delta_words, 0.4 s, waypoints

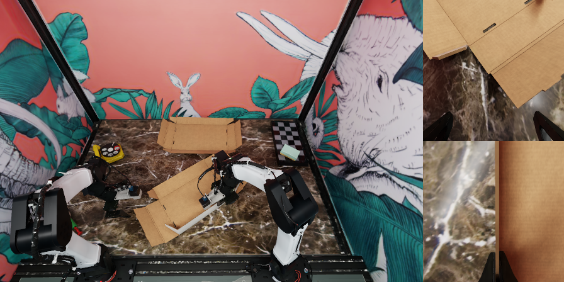R 34 830 360, -26 95 -18, -58 0 82, 3. L -320 823 352, 50 87 -1, 0 -1 -100, 94. Camera 870, 0 77 64, 100 0 0

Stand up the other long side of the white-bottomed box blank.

R close 3 L right 5 down 17 away 10 tipaway 1 ccw 1 tipleft 2 open 1
